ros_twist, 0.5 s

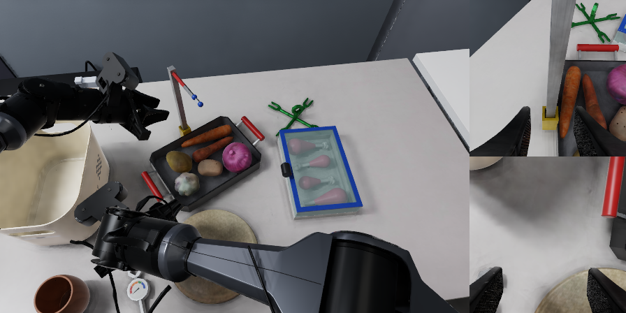R 262 109 82, 34 14 -93, 58 -81 9, 66. L 508 72 146, 37 -73 -58, -89 -45 0, 33. Camera 60 -30 639, 53 -7 -85, -14 -99 0

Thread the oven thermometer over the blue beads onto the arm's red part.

right_twist: {linear: {x: -0.098, y: 0.028, z: -0.004}, angular: {x: -0.08, y: 0.27, z: 0.10}}
right_gripper: {position: 0.072}
left_twist: {linear: {x: 0.000, y: 0.000, z: 0.000}, angular: {x: 0.00, y: 0.00, z: 0.00}}
left_gripper: {position: 0.034}
